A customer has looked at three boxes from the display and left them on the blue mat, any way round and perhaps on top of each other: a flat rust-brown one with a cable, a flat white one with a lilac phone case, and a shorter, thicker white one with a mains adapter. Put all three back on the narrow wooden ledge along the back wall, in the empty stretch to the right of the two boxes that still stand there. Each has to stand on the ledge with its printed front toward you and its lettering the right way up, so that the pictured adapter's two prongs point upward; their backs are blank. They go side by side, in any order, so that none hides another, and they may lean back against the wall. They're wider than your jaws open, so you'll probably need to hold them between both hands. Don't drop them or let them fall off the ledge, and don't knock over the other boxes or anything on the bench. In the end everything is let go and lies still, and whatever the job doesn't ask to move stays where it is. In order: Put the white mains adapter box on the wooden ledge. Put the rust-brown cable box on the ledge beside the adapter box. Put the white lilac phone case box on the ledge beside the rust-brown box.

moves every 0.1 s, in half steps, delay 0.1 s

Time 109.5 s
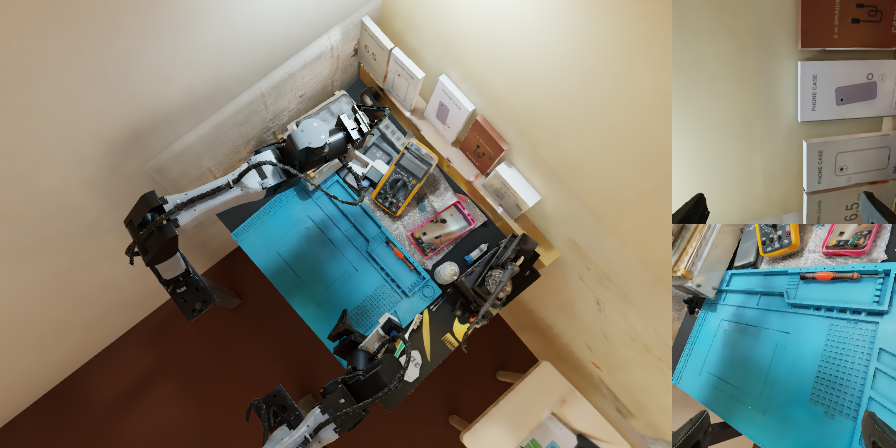C578 R506812265506563578578545457092 L516766361585520548485598487092

hold
hold
hold
hold
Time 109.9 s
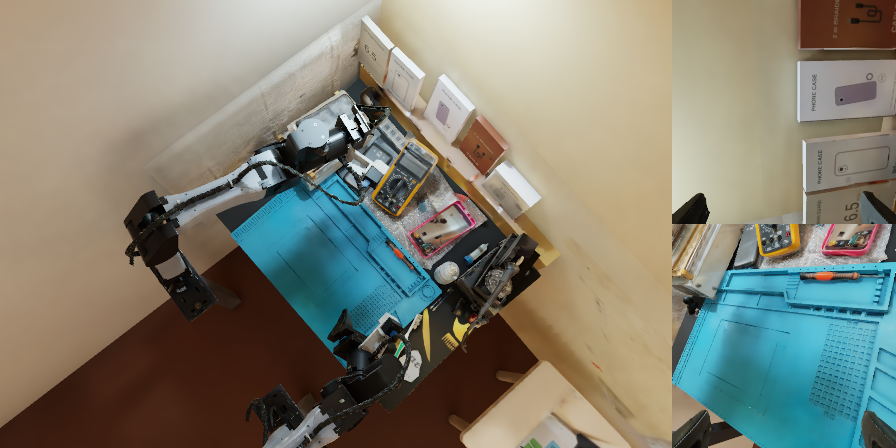C578 R506812265506563578578545457092 L516766361585520548484598487092

done
